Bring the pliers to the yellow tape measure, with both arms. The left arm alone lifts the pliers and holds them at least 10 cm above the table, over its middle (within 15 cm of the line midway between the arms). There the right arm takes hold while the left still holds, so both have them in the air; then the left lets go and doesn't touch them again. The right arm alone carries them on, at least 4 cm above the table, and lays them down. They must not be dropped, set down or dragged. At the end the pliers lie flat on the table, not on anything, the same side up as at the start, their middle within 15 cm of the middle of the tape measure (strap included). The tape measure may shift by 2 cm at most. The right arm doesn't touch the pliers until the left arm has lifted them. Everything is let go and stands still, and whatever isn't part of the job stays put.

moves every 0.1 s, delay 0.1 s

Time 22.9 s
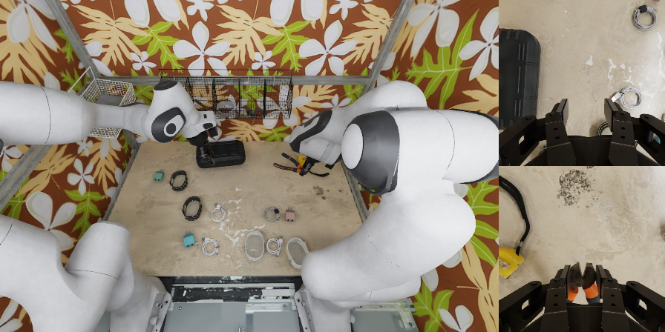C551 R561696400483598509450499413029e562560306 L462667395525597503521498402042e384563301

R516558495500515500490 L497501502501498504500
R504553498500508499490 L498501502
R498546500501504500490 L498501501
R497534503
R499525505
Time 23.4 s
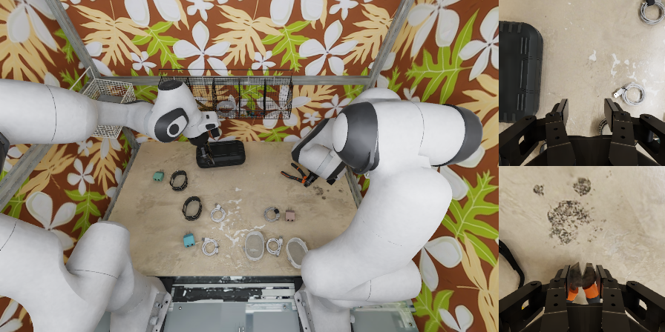C551 R569715397485598511435498424029e564566320 L461667395519598505523500403042e387562301

R501515505
R501510505
R500505504 L502499499
R499503503 L502499499
R499503503 L502499499
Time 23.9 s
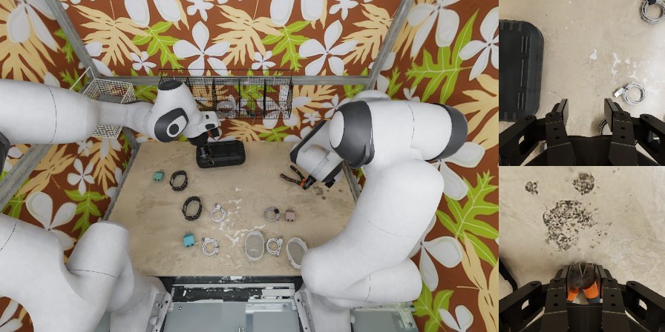C551 R569720398484598511435498424029e564569325 L461667395519598505523500403042e387562301

R499503503 L502499499
R499503503 L502499499
R499503503 L501499499
R499503503
R499503503
R499503503
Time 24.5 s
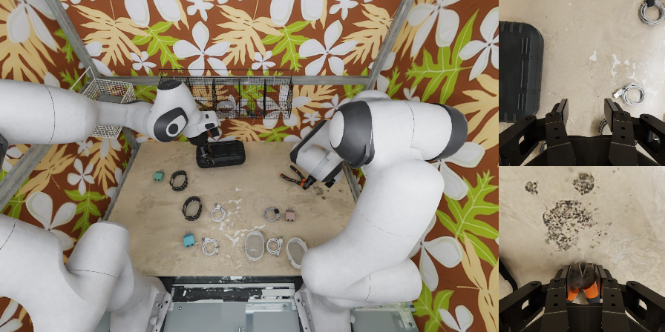C551 R569720398484598511435498424029e564569325 L461667395520598505523500403042e387562301

R499503503
R499503503
R499503503
R499503503
R499503503
R499503503
R499503503
R499503503
R500501501501501500527
R501500500500500500527
R500496500500500500527
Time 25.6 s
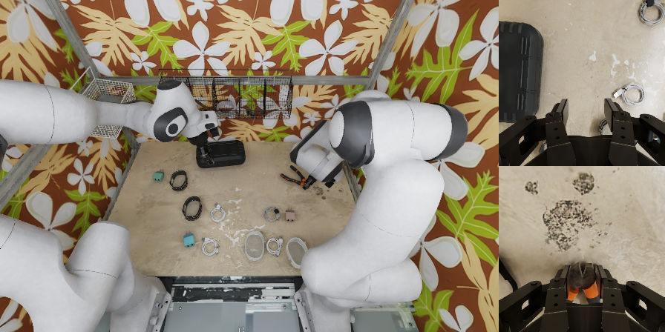C551 R569720398484598511435498424033e564569325 L461667395520598504523500403042e387562301

R500492499500500500519
R498481496499500500510
R495470494
R489460491
R482454488499503501500
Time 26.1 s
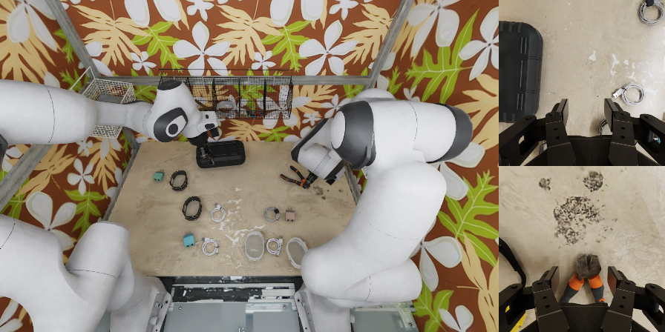C551 R570716400485598512437499423056e564568322 L461667395520598504523500403042e387562301

R478458484499503501500
R477464480499503500500
R481475479498503500500
R485484480498504500500
R491493482498504500500
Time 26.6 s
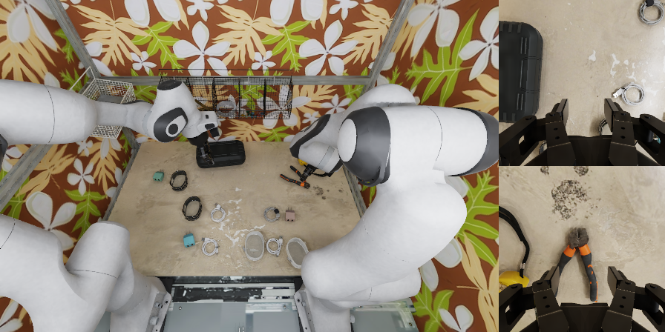C551 R565703400484598513437500422056e562562311 L461667395520598504523500403042e387562301

R495498485498504500500
R496500486498503500500
R497501488498503500500
R497500488498503500500
R497500489498503500500
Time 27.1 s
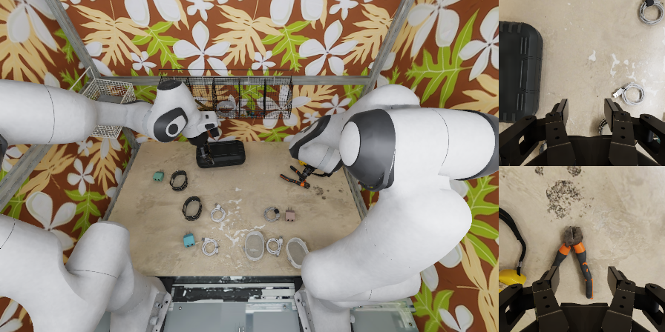C551 R563701398484598513436500423056e562561308 L461667395520598504523500403042e387562301

R497499490
R497499493
R498498496
R499499499
hold
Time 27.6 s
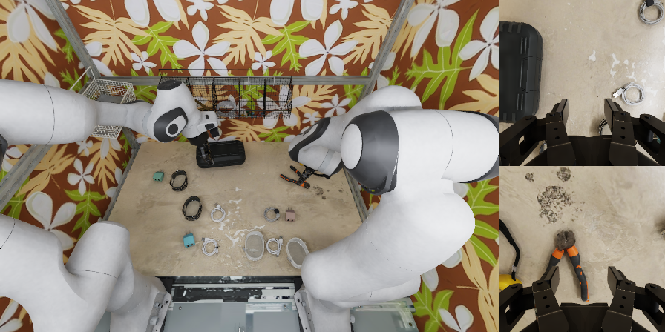C551 R562701395485598511434498425056e562560306 L461667395520598504523500403042e387562301

hold
hold
hold
hold
hold
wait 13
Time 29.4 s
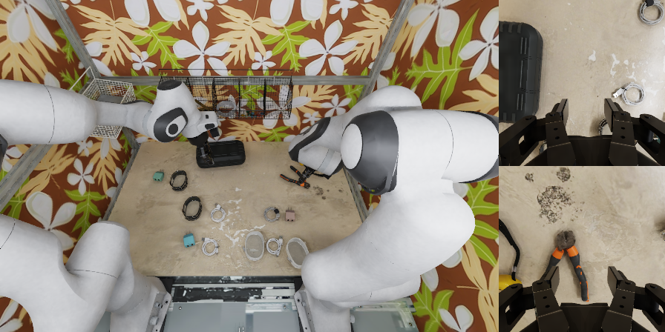C551 R562701395485598511434498425056e562560306 L461667395520598504523500403042e387562301

hold
hold
hold
hold
hold
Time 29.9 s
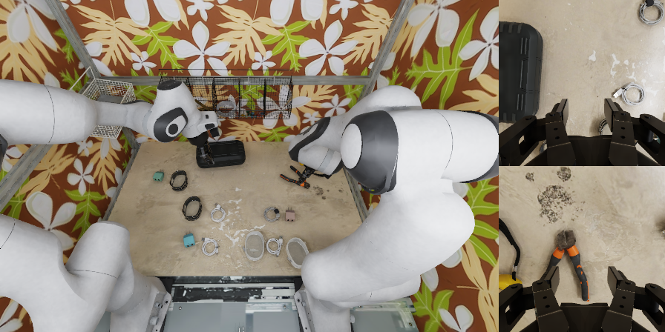C551 R562701395485598511434498425056e562561306 L461667395520598504523500403042e387562301

hold
hold
hold
hold
hold
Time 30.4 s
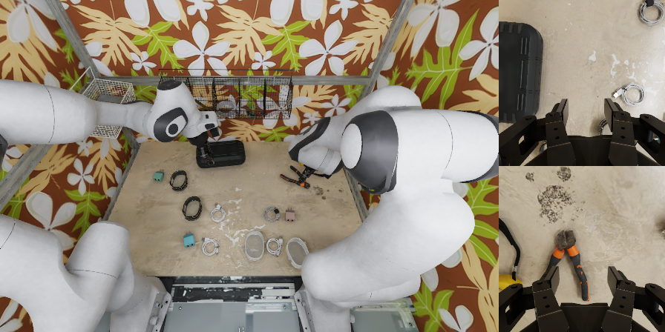C551 R562701395485598511434498425056e562561306 L461667395520598505523500403042e387562301

hold
hold
hold
hold
hold
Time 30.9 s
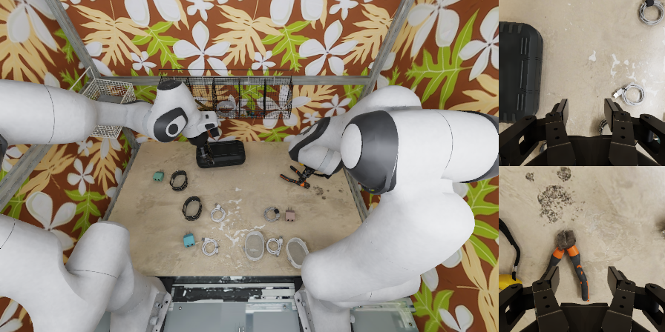C551 R562701395485598511434498425056e562561306 L461667395520598505523500403042e387562301

done
